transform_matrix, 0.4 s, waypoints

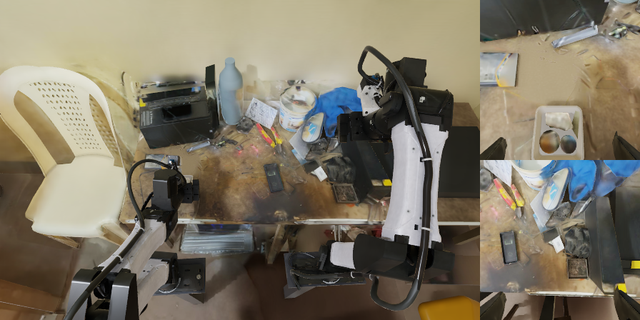R 269 -282 309, 47 -2 -88, -3 -100 1, 92. L 283 199 64, 77 -6 -63, -7 -100 1, 88. Camera -127 27 845, 53 -2 -85, -5 -100 0
right matrix: 0.880 -0.029 0.473 0.269 -0.021 -1.000 -0.022 -0.282 0.474 0.009 -0.881 0.309; gripper: 0.092
left matrix: 0.629 -0.073 0.774 0.283 -0.037 -0.997 -0.064 0.199 0.777 0.011 -0.630 0.064; gripper: 0.088

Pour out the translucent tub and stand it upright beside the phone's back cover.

left matrix: 0.634 -0.073 0.770 0.282 -0.037 -0.997 -0.063 0.199 0.773 0.012 -0.635 0.059; gripper: 0.087
